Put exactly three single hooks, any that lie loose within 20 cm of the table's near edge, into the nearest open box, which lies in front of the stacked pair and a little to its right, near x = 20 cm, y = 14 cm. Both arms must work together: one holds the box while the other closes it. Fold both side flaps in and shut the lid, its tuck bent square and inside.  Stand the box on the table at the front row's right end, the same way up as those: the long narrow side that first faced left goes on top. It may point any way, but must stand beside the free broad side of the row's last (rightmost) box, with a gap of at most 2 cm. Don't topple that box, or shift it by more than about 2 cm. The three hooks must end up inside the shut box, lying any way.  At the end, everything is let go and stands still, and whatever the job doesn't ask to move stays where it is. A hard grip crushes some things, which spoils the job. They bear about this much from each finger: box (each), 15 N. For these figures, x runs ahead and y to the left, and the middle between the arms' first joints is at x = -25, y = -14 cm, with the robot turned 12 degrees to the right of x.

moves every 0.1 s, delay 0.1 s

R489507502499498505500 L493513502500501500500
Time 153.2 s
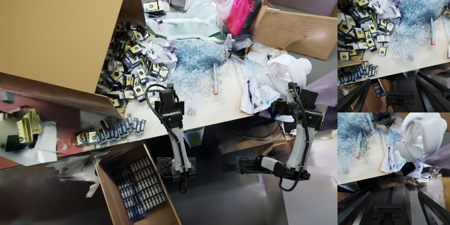C575 R639782332499587548600501500092 L501782331499588547600502500092

R478513503498496510500 L486526504500502500500
R469517505497494514500 L484532504501504500500
R464516506497493517500 L485531503502506499500
R461517506497493518500 L486529503503507499500
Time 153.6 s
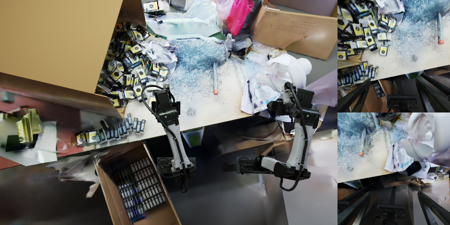C575 R634787332491589545600508503092 L496793333499589545600501500092

R462517506497494518500 L487528503503507499500
R461517505497494519500 L487529504503508499485
R460516505497494519500 L486529505503508500485
R461516504496494519500 L487529505503508500493
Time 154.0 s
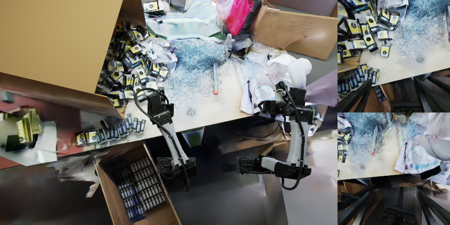C575 R624793334475587542597524510092 L489804335501589546600501497081

R460515504496493520500 L486532505502508499500
R460516504496493520500 L485536506501507498500
R460515503496493519500 L486536506501507498500
R460515502495493520500 L487536506501507498500
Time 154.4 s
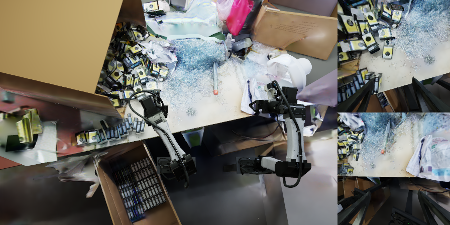C575 R613799337458583537591540515092 L483816337502588547600501493078

R460514501495493520500 L486535507501508498500
R461514501495494520500 L486534507501507498500
R460514500495493520500 L488536508501507498500
R459514500494493520500 L490537510502506499500
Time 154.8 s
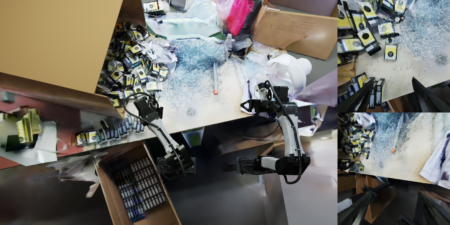C575 R603805339442576531582554519092 L477828339505588547599500489078

R461513499493493519500 L493534510502506498500
R462513498493493519500 L499535513501505498500
R462513499493493520500 L502535517501504498500
R463513498493493520500 L506535518500503498500
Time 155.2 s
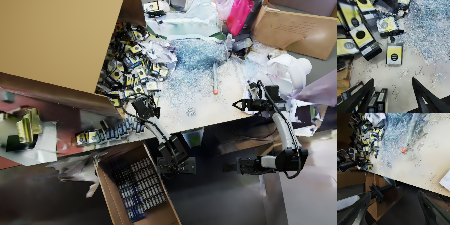C575 R592811341429566524570567523092 L473840343506587548599501486078

R460514497492492521500 L508523511500502498500
R458515496491491522500 L507511505
R464512494491492519500 L504502503
R465513493490492519500 L503500503
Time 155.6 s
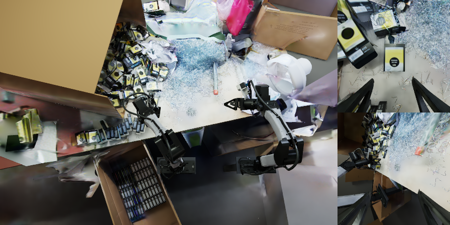C575 R580818343417553517555579526092 L474848346508588548599500484078

R462512496491492520500 L503500502
R467512494490492517500 L503500502
R466514490486492517500 L503500502
R464513493488491519500 L503500502
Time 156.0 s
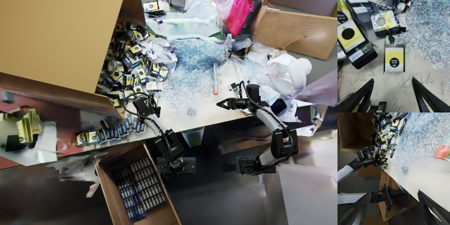C575 R569823345408538510539588528092 L474848346508587548599500484078

R468512491487491516500 L502500501
R468516487483491515460 L502500501
R467512489486492515460
R468513487484491513478
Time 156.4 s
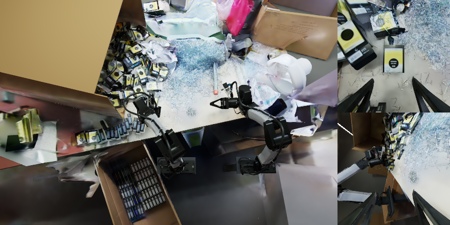C575 R558826347402520503520593532062 L474848346508587548599500484078

R480514486481493506495
R484511489482494504500
R485505492489495506500
R483507493490495505500
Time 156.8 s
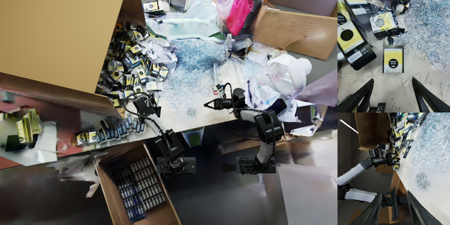C575 R551829345401510497509596526048 L475848346508587548599499484078

R485510493489495503500
R487507495491496503500
R488502497494496503500
R488501499495496503500
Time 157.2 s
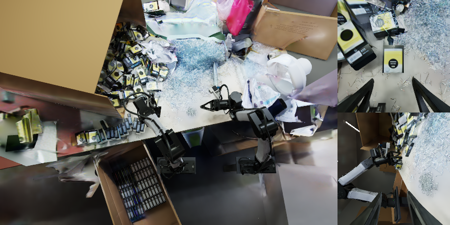C575 R547832343400505493503598520048 L475848346508587548599499484078

R488499500497497504500
R488499500497497504500
R490500501496497502500
R493499502497498501500
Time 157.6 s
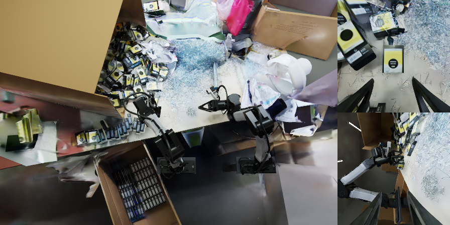C575 R544833343400501491499598517048 L475848346508587548599499484078

R495497502
R495497501
R495497501
R495497501
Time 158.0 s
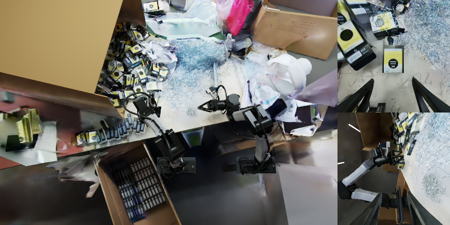C575 R543833343400500491499599515048 L475848346508587548599499484078

R497498501
R498499501
hold
hold
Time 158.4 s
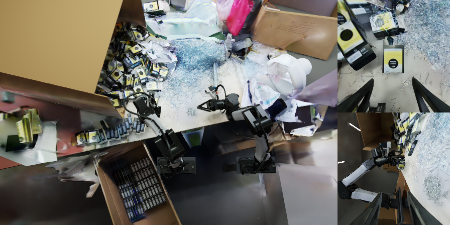C575 R542833343400500490498599516048 L475848346508587548599499484078

hold
hold
L501510505
L502521511
L504530511
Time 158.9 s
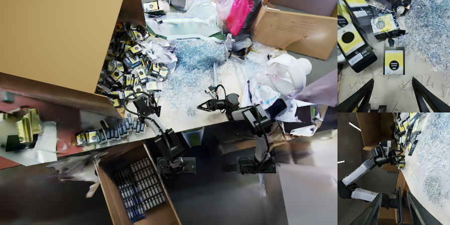C575 R542833343401500490498599516048 L474849348508586550599501483078

L505534509497500498500
L502522504497499499500
L501511500
L499501499499499501476
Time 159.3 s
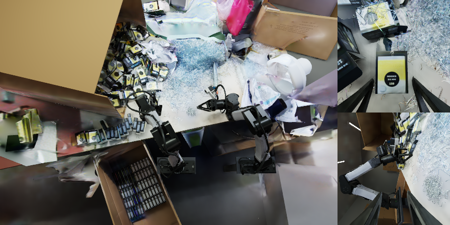C575 R542833343401500490498599516048 L476858352510587549598499482078

L498501499499499501476
L498501499499499501489
L498501499
L498501499
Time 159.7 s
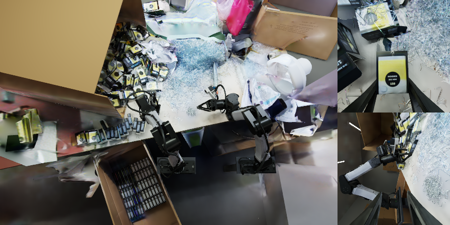C575 R542833343401500490498599516048 L476858352510587549598498482056

L498501499
L498501499
L498501499
L498490499502499502500
L498480500505499503500
L509472496507498504500
L519466494509496504500
L530466493509495502500
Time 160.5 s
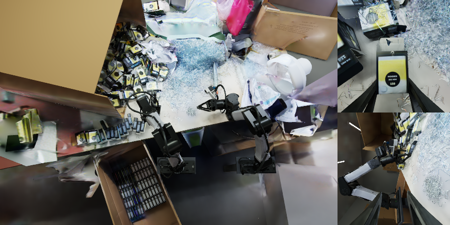C575 R542833343401500490498599516048 L478855350507586550599502484056

L535472491507494500500
L534479489505493499500
L534480488505492498500
L534480488505491498500
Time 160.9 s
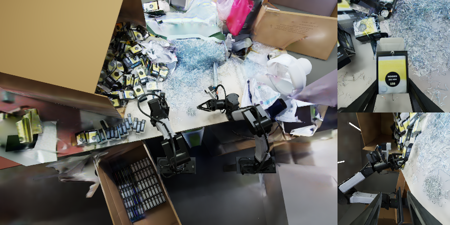C575 R542833343401500490498599516048 L490849346504584554599504487056

L533480488506491498500
L533481488505490498500
L533482487505489498500
L531483487504489498500
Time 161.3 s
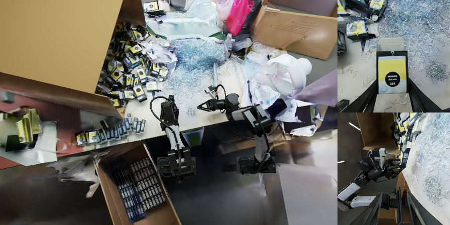C575 R542833343401500490498599516048 L503844342502582558600503492056

L530484484504489498500
L530485484504488498500
L527486485504489498500
L515489490503489499500
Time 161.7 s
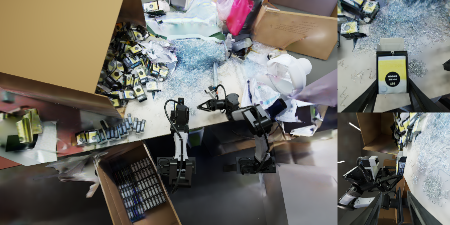C575 R542833343401500490498599516048 L517840338500580560600502497056

L510491492503490499500
L510491492503491499500
L511489493503493499500
L509490494503493499500
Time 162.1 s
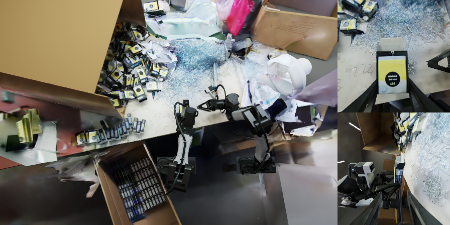C575 R542833343401500490498599516048 L523839335497580560600501504056

L507489496504494499500
L506488498504495499500
L505487499504496499500
L505488499504496499500
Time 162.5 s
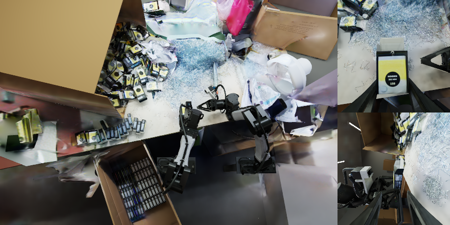C575 R542833343401500490498599516048 L526839333494580560600501507056

L506486500504497499500
L505486501504497499500
L503485503504497499500
L501485505505498499500
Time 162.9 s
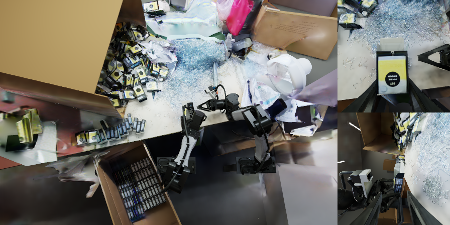C575 R542833343401500490498599516048 L528839331493580560600502509056

L501485506505498499500
L501485506505499499500
L501485506504500498500
L501486506504500498500
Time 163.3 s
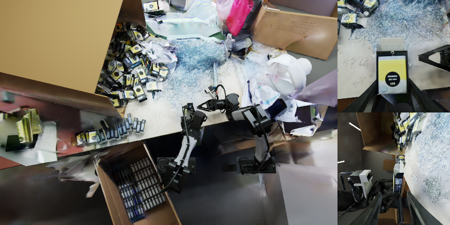C575 R542833343401500490498599516048 L528838331492579561599502511056

L501490504
L500496501
hold
hold
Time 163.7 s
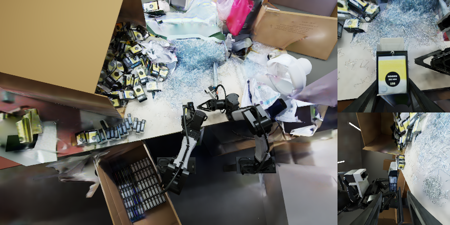C575 R542833343401500490498599516048 L528836332493577563599500511056

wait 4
R489499498501499500500
R481499496
R476499495501498500500
R484500499
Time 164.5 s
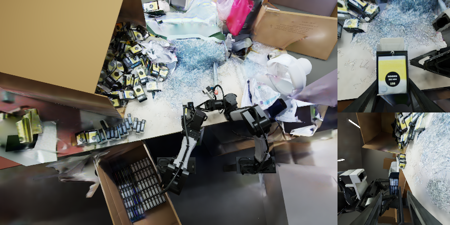C575 R538832341401499486497599517048 L529835332494577563599500510056

R488500502
R490500503
R488501502
R489501501501502500500
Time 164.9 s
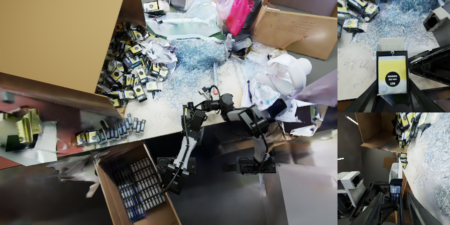C575 R534832340401499485497598517048 L529835332494577563599500510056

R491501502
R491501503
R491501503500501500500
R492501502
